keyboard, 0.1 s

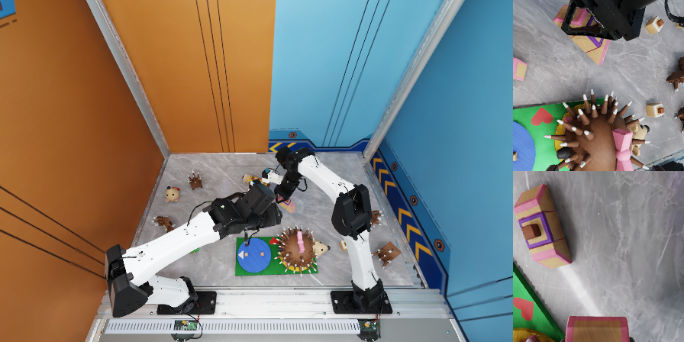R 95 764 489, -28 96 -10, 52 23 82, 31. L 50 637 339, 50 75 42, 85 -53 -7, 56. Camera 884, 0 76 65, 100 1 0

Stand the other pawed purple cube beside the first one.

R> f10 i2 q3 l2 x31 L> x1
